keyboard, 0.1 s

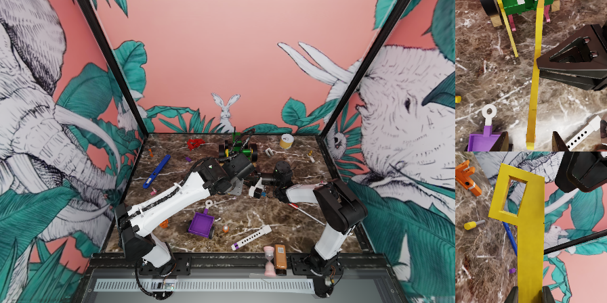R 59 692 421, -100 0 6, 2 -92 40, 18. L 21 630 355, 14 87 48, 97 -3 -23, 35. Camera 880, 1 77 63, 100 -2 0

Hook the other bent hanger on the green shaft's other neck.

R> a1 r1 s1 i1 q1 x18
